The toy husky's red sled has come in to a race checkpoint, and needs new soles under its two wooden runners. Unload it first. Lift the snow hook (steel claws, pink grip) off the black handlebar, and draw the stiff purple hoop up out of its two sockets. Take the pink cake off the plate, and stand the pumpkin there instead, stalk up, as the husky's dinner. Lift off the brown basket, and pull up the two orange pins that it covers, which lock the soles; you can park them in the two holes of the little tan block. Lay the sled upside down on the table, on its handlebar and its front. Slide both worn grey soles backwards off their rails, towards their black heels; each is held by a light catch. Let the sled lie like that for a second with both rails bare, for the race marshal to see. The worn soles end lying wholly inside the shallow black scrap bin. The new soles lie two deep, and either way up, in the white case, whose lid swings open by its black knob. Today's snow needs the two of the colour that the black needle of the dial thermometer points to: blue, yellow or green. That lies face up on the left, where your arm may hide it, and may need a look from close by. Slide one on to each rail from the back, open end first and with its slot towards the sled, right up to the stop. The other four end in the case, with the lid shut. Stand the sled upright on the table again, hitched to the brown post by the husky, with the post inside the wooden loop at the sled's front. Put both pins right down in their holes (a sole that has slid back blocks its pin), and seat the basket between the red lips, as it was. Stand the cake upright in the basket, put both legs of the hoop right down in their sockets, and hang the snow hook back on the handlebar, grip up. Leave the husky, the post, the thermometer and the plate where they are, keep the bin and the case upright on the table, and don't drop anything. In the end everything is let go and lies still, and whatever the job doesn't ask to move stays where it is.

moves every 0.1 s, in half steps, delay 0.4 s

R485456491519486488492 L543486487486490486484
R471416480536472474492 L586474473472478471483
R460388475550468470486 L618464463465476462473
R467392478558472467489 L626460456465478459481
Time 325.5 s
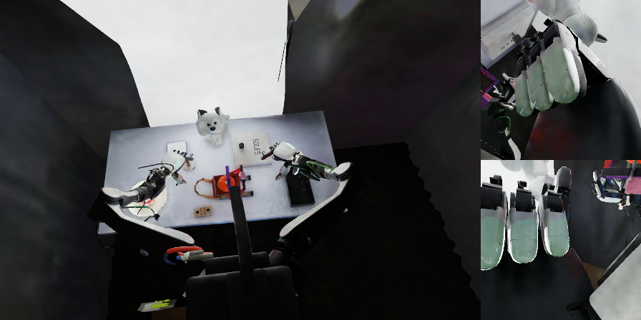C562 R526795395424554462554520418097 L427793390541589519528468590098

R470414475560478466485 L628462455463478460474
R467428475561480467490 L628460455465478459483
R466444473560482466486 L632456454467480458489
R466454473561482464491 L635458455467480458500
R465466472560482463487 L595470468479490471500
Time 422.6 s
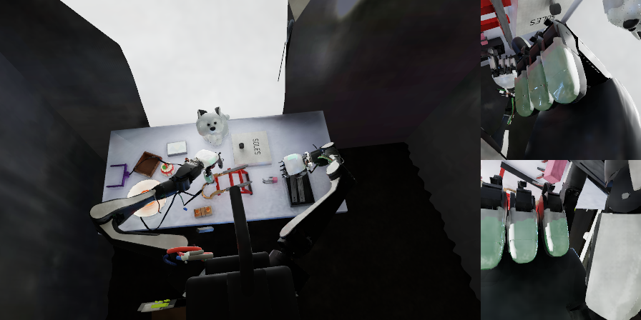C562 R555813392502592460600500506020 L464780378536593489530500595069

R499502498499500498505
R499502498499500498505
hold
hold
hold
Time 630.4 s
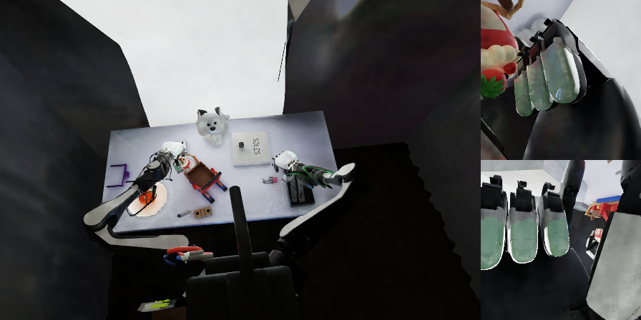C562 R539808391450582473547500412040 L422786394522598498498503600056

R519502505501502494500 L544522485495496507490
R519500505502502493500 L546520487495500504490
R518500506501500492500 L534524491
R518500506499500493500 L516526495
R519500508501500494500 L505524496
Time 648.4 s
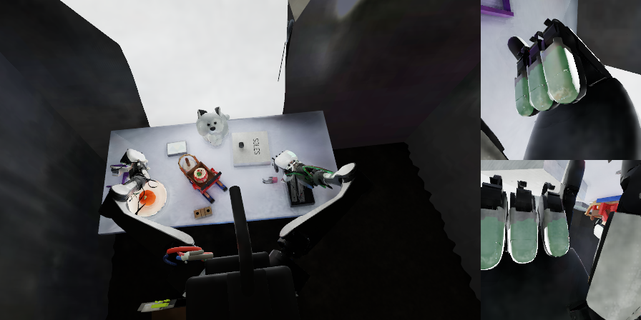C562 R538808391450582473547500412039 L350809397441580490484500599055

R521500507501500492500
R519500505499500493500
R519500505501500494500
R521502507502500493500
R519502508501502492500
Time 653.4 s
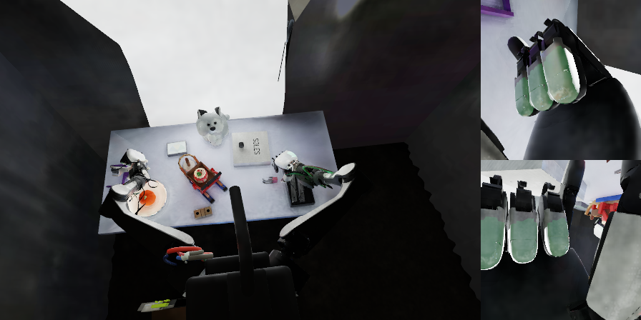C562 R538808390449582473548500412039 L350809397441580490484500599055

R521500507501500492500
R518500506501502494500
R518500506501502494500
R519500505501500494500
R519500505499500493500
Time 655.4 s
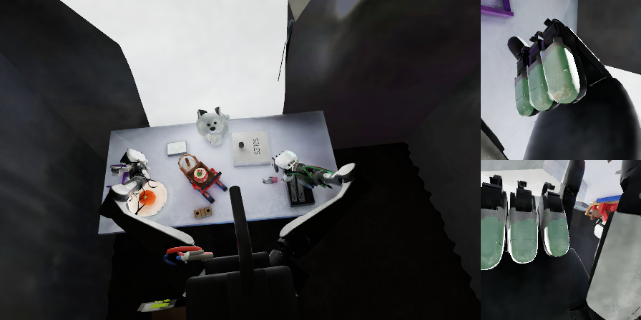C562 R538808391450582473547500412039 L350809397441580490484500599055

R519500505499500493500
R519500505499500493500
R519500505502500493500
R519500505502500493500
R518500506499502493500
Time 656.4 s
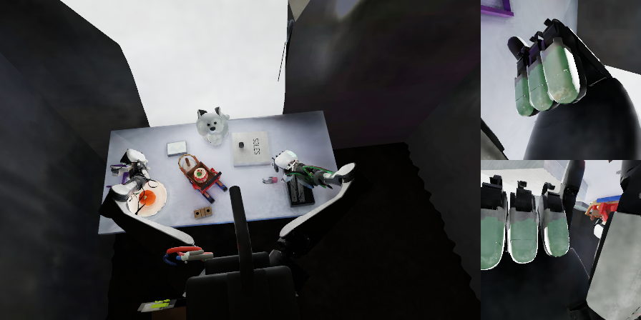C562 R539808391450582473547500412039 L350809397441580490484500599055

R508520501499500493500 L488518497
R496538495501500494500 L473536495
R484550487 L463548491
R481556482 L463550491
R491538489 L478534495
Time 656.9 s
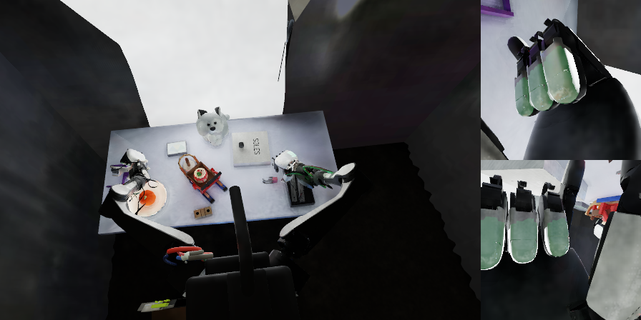C562 R539808391450583474548501412039 L350809397441580491484500599055

R502518496 L492516499
R500500500500500500500 L500500500
R500500500 L500500500
R506502501
R510504500
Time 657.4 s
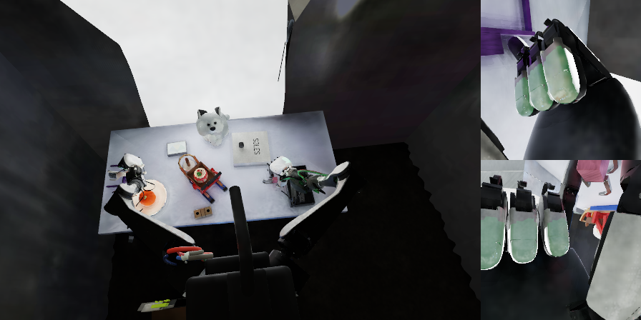C562 R533817387450582473548500412039 L344817395441580490484500599055

R514504502
R515502503
R515502503
R524504504498498491500
R532506508497498490500 L498500501
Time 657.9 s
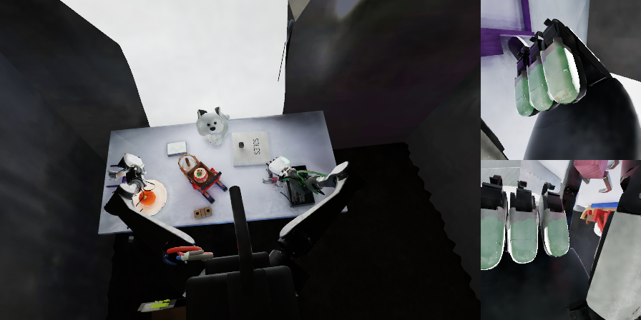C562 R531817388448581474547502412039 L343817395441580490484500599055

R530504509499498488500 L499500498500500500460
R527504509500500490500 L500502500500500500460
R521502507499500493500 L500502500500500500460
R519500508501500494500 L500500500500500500477
R519500508502500493500 L502500499499500498477
R521502507501500492500 L501500502499500498477
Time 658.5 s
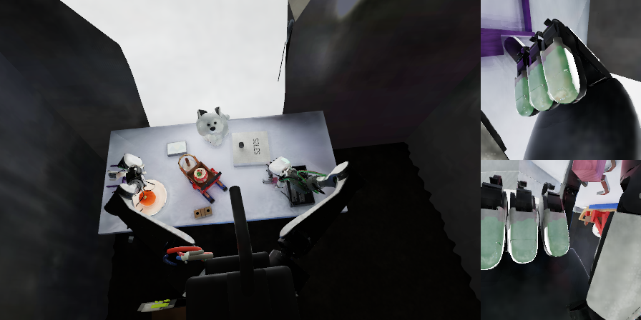C562 R532817387448581472548500412039 L343817395441580490484500599036

R519502505499500493500 L501500502
R518502506499500493500
R518500506502498493500 L507472499500500497490
R518500506501498494500 L512442499501500494490
R518500506499500493500 L527426499504498482490
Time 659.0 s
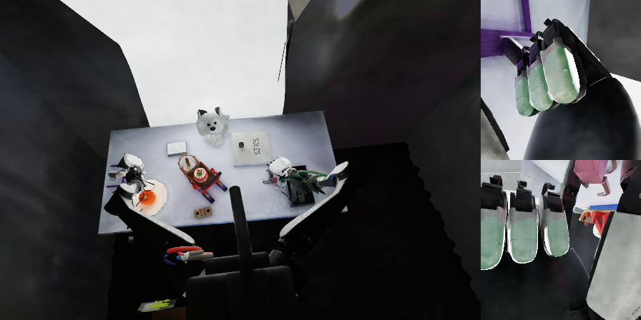C562 R532817387449581472548500412039 L343817395441580490484500599028

R521502507501500492500 L537422499505498473490
R519502508502500493500 L548422496505498468490
R518500506501500494500 L556426494504498466490
R518500506499500493500 L569424491506500459490
R519502505499500493500 L582420491507502451490
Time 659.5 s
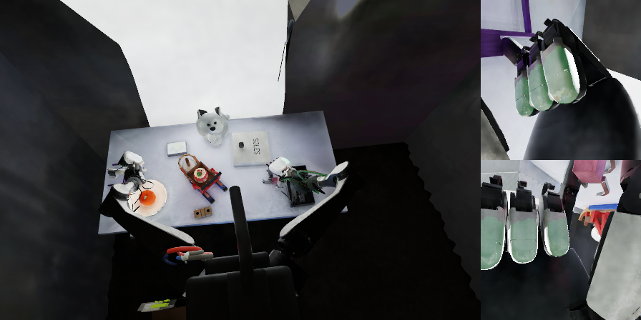C562 R532817387449581472548500412039 L348810395448585490484502599028

R518502506501500494500 L585418489507506451490
R518500506501500494500 L587420487509506450490
R519502505499500493500 L590426488506510449490
R519502505501498492500 L594432487506514449490
R518502506501498492500 L598438489504520451490
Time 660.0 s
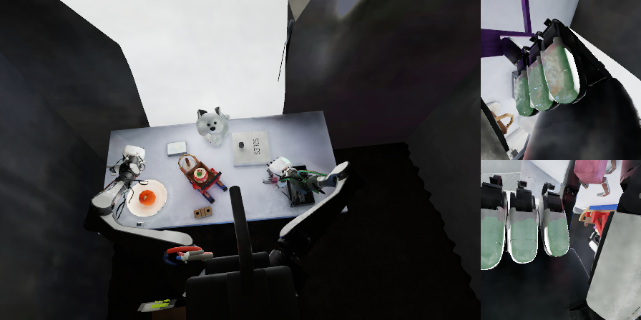C562 R532817387449581472548500412039 L366794394480598493486504599028

R518500506501500494500 L603444488502524450490
R518500506501500494500 L605452488498528453490
R518500506501500494500 L607456490495532455490
R518502506499500493500 L606464493492538461490
R518502506501500492500 L610470494491542463490
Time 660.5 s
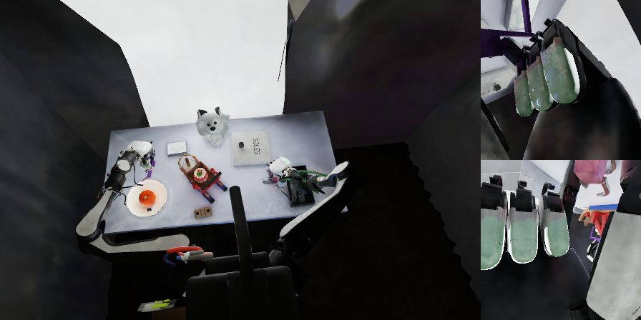C562 R532817387449581472548500412039 L390779391522597497499504600028

R518502506501500492500 L615476494487546467490
R517502505501500494500 L615482494482548471490
R517502505 L614492496480550475490
R518500506499498493500 L617498497479552476490
R519500505499498493500 L603514498478546482490
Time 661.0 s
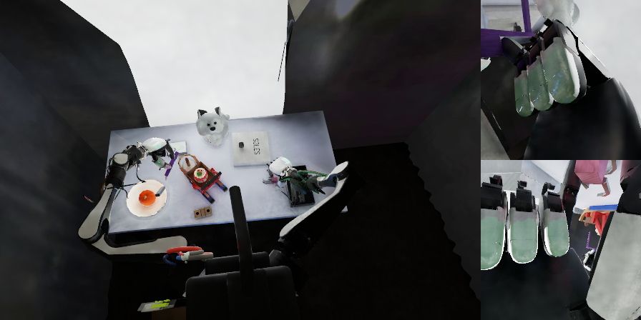C562 R533817387449582473548500412039 L415770388551584480529505596028

R518500506501500494500 L587530497479540486490
R518502506501500494500 L553550499488522494490
R518502506499500493500 L528562500496510498490
R518502506501500492500 L507542499
R519500508502500493500 L500518500
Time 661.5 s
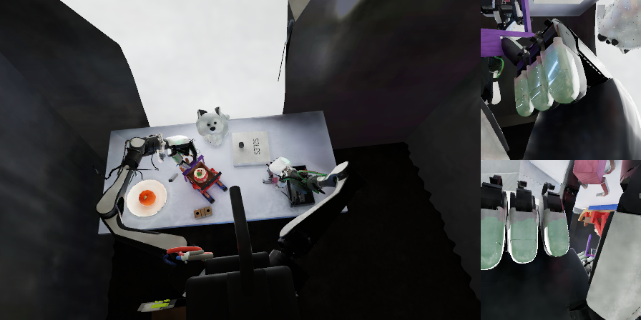C562 R532817387449581472548500412039 L438769386552567447563511577028

R518500506
R518500506499500493500
R517502505499500493500
R517500505501500494500
R518502506501500494500
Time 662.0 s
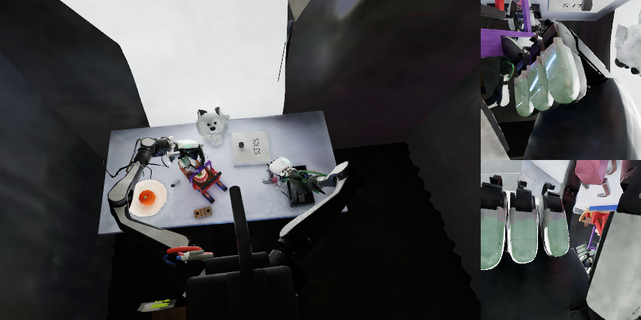C562 R533817387449582472548500412039 L443778386549564441569513571028

R518502506499498493500
R518500506499498493500
R518500506502500493500
R519502508502500493500
R518502506499500493500
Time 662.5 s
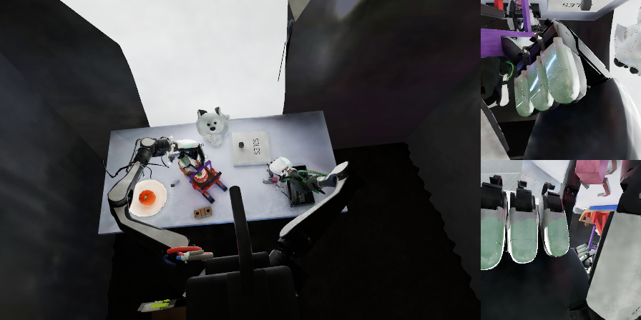C562 R533817387449582472548500412039 L443778386549564441569513571028

R518502506499500493500
R518500506501500494500
R518500504501500494500
R517500505499500493500
R518502506499500493500
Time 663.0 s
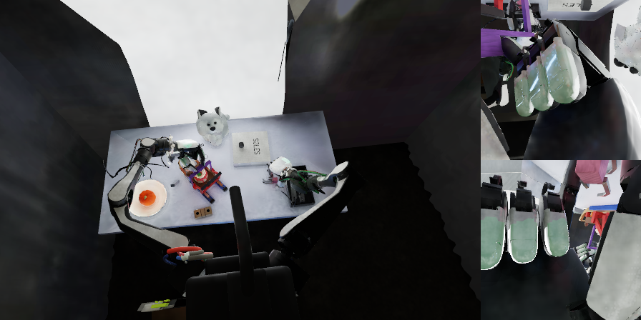C562 R533817387449582472548500412039 L443778386549564441569513571028

R519500508501500494500
R518500506501500494500
R518502506501498492500
R518502506501498492500
R518500506501500494500 L500502503502498499490
R518500506 L501504507505498496490
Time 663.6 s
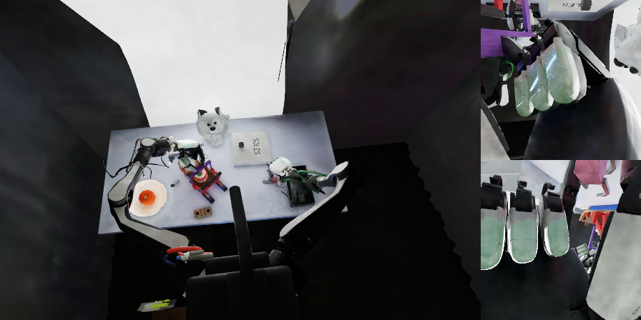C562 R533817387449581472548500412039 L443778386549564441569513571028

R518500506501500494500 L499504506
R517502505499500493500 L498504501
R518502506499500493500 L500512500
R518502506501498492500 L502520499
R518500506502498493500 L502522499
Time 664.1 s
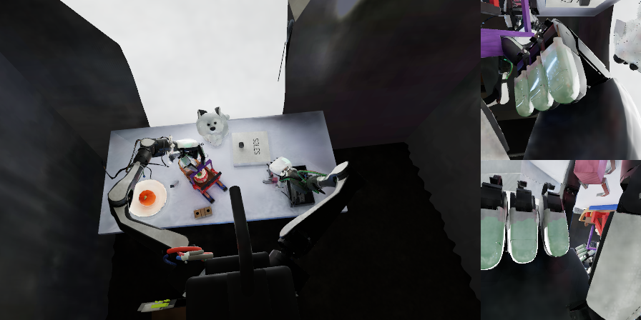C562 R533817387449581472548500412039 L443778387551565443569510572028

R517500505501500494500 L502520499
R518502506501500494500 L502518499
R518502506499500493500 L500518497
R518502506499500493500 L499520498
R518500506501500494500 L500514500
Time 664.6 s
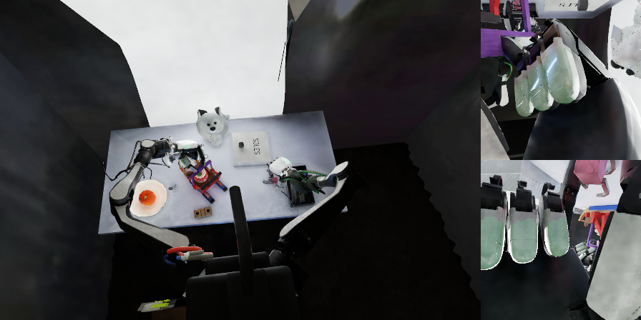C562 R533817387449581472548500412039 L443781387551565443568509572028

R518500506501500494500 L500510500
R518500506501500492500 L500504500
R518502506501500492500
R518502506501500494500
R518500506
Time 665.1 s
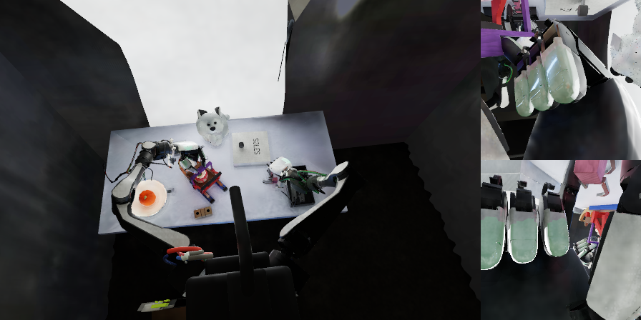C562 R533817387449581472548500412039 L443784387551564443568510572028

R518500506499498493500
R518502506499498493500
R518502506501500494500
R518502506502500493500
R518500506501500492500
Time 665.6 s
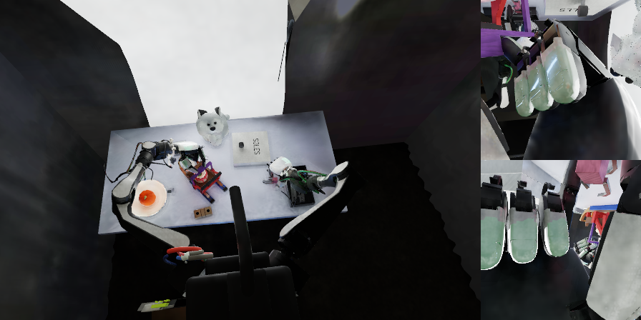C562 R533817387449581472548500412039 L443784387551564443568510572028

R518500506499500493500
R518500506501500494500
R518500506501500494500
R517502505499500493500
R518502506499500493461 L500500500500500500527
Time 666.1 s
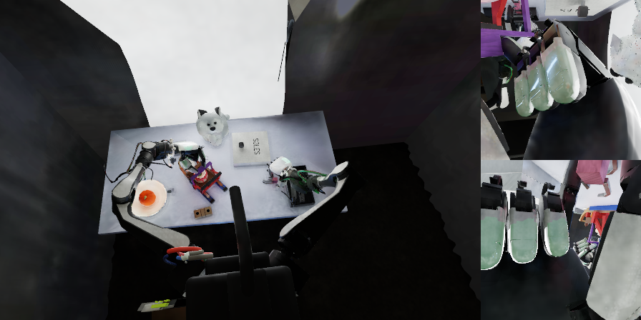C562 R533817387449582473548500412039 L443784387551564443568510572028

R518502506501500494461 L500500500500500500527
R518500506501498494476 L486484514500500500522
R517500505499498493486 L472466530500500500512
R518470506501500492486 L450458530505492503510
R518438506502502493486 L434460519511486504508
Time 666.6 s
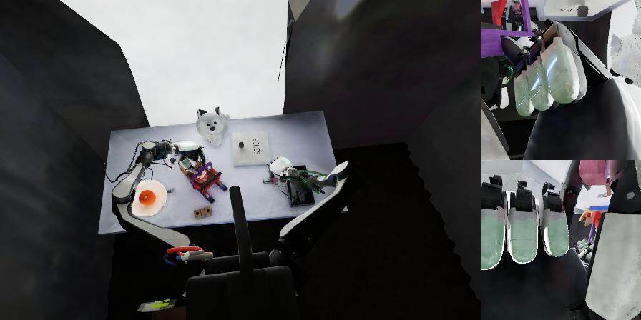C562 R533817387449582472548500412026 L443784387551564443568510572028

R503426508503494490490 L406462498515478509510
R489432506502486486490 L384462489517472515509
R463448499501474479490 L374458482518468514511
R441458490502466473490 L374458482520466512509
R424462488505460468490 L374458480518466514508
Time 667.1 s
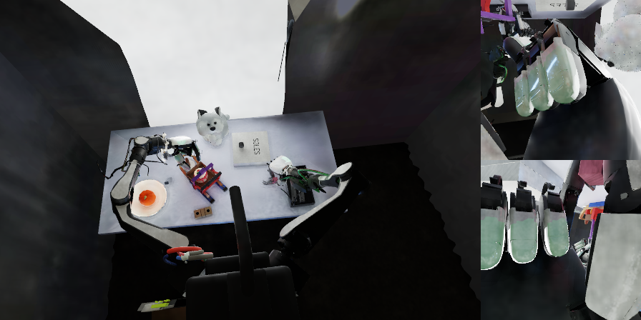C562 R533814386450581471548498412019 L436778391552566446566509574044

R418464486508458465490 L375460477517468515507
R416468484513458464490 L419472485512480509506
R422472488521458458490 L463486491505490503505
R427474489525462457490 L495496497
R427472489525464457490 L506500498
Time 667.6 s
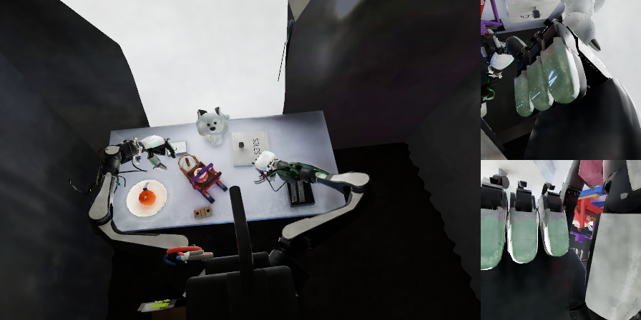C562 R518800384473589463568490427019 L408769388553579471545503589052

R430472489528466458490
R430472489531468458490
R430474489533470458490
R427472489536472459490
R424470488541476458490
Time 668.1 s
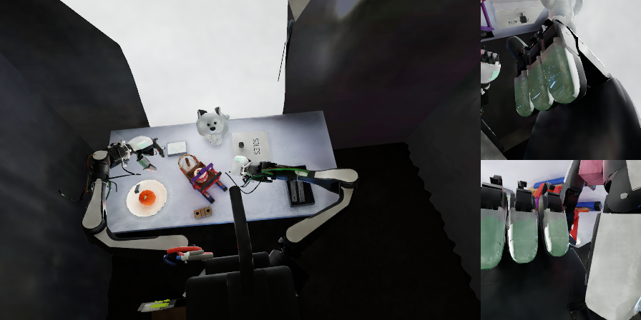C562 R499793380512596476583477449019 L400767387553582478538501593054

R422468485542482459490
R418468483545490460490
R415466483549498462490
R414466481550510466490
R419470475548520470490
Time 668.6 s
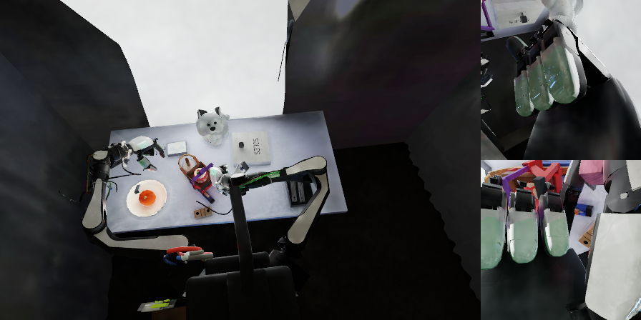C562 R482788376545589508583462460019 L400767387553582478538501592054

R447480481531516481490
R476490489514508492490
R503492500506506495490
R516492513506508495490
R518492516505508496490
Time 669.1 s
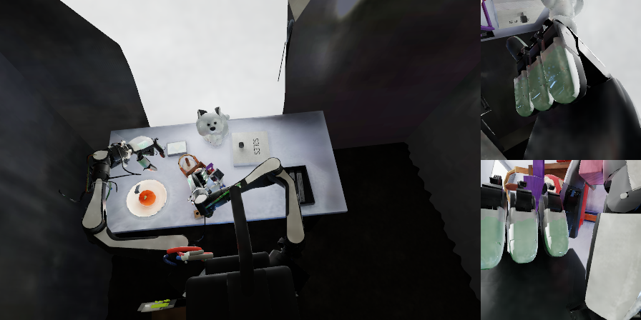C562 R464781373566567533571459442019 L400767387553582478538501592054

R515492516505508496490
R515490516506508498490
R515490516506508498490
R514490514506506498490
R516492513505506496490
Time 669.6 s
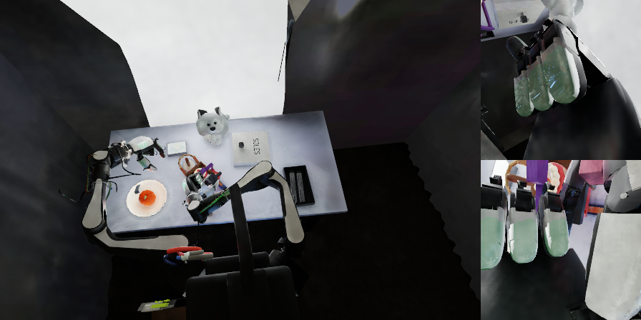C562 R461781371568565535570458442019 L400767387553582478538501592054

R517492515505508496490
R517492515505508496490
R515490516506508498490
R514490514506506498490
R502492519510508503490
R490494526515510506490
R482494529516512508490
R484494525515512506490
R491494520512510503490
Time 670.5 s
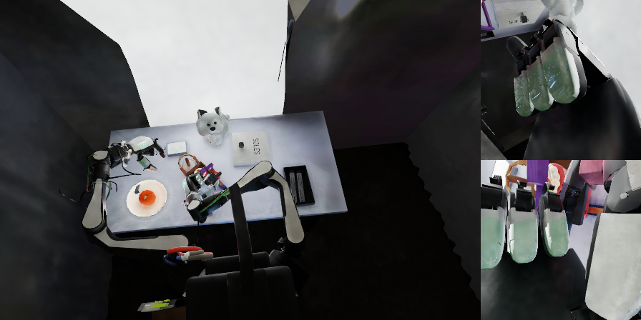C562 R461781371567565535570459441019 L400767387553582478538501592054

R501494514507506499490
R510494513506506498490
R514500514506508498490
R514504514506508498490
R514508514504506499490
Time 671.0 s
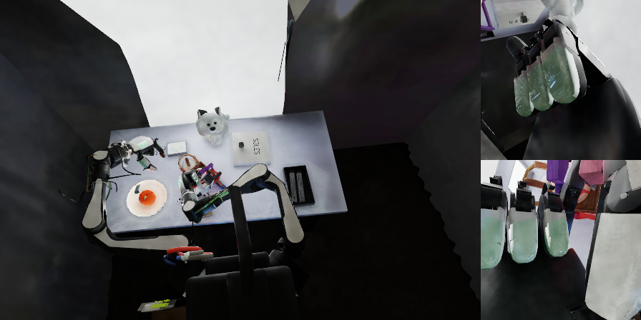C562 R455781374565566538570468436019 L400767387553582478538501592054

R516508513503506498490
R517508515505508496490
R515506516506508498490
R515502516506508498490
R514496514506506498490
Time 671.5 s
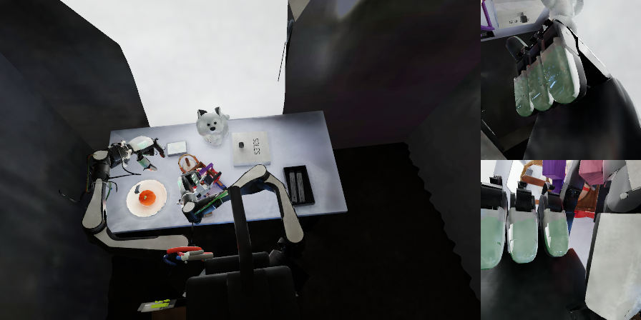C562 R455783373564566538570468437019 L400767387553582478538501592054

R514492514506506498490
R514492514506506498490
R515492516506508498490
R517492515503508498490
R516492513503508498490
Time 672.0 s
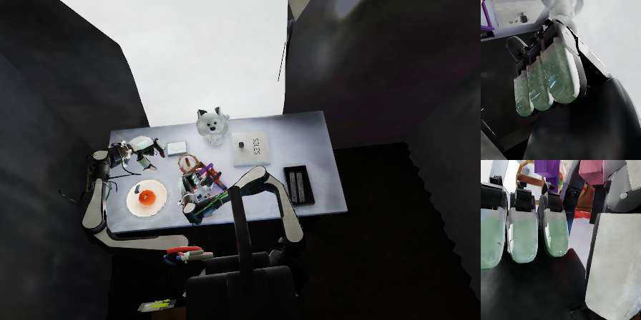C562 R455786374565566538570468436019 L400767387553582478538501592054

R515492516506508498490
R515492516506506498490
R515492516506506498490
R517490515506508498490
R517490515506508498490
R515492516505508496490
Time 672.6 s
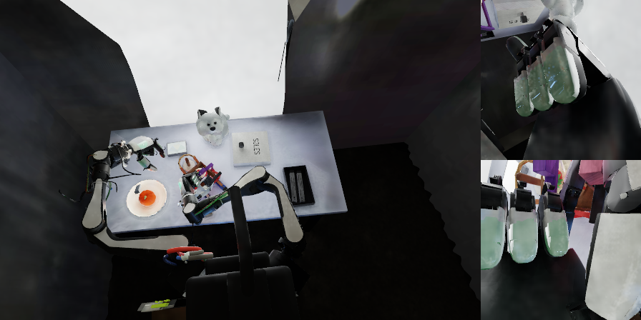C562 R455786373564566538570468436019 L400767387553582478538501592054

R515492516505506496490
R514494514504506499490
R515496516506508498490
R517494515506508498520
R517494515505508496520
R514492514506506498516
R514492514506506498509
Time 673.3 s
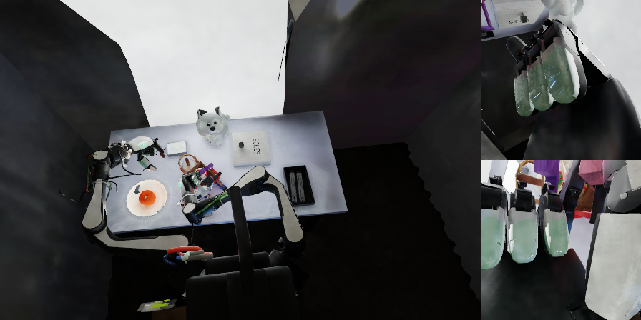C562 R455786374564566538570468436019 L400767387553582478538501592054

R516492513504506499507
R517492515503508498505
R517492515505508496505
R517492515505508496505
R517492515506506498500
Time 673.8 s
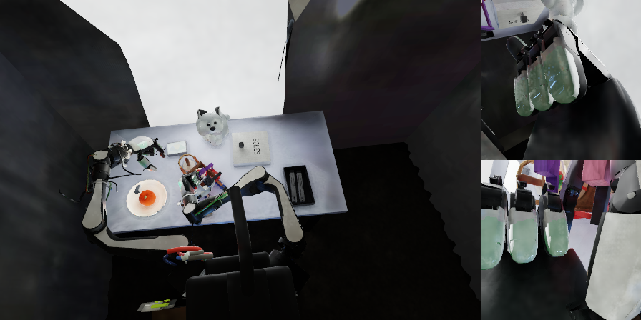C562 R455786374564566538570469436027 L400767387553582478538501592054

R516492513506506498500
R523468520506508498500
R531448524503508498500
R544436534501508502505
R556432542499508506505
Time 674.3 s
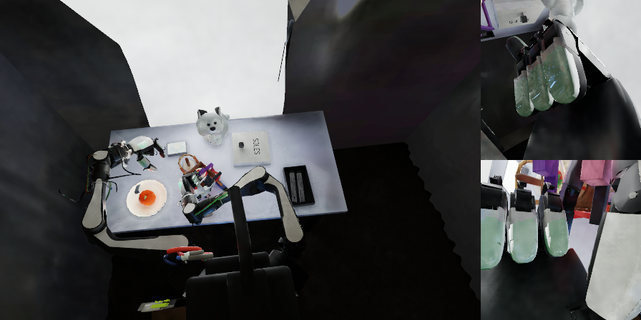C562 R455786374564566538570468436028 L400767387553582478538501592054

R565452543495508504509
R562470540495508504509
R554480536495508504508
R546484532497508502506
R541486529498508501505
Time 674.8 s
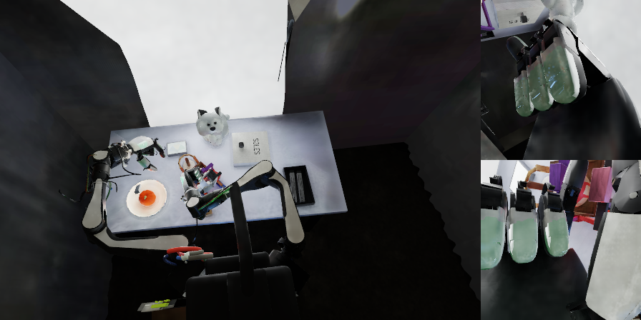C562 R459777376563569536572468438029 L400767387553582478538501592054

R535484526501508502505
R534484524501508502505
R533486522500508500500
R531486524500508500500
R530488522500508500500
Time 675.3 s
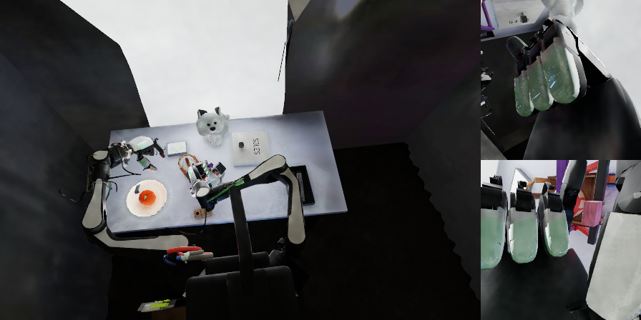C562 R466775379560573532573466440033 L400767387553582478538501592054

R523488520503508500500
R521490517504508499500
R517490515504506499500
R517492515503506498500
R517492515503508498500
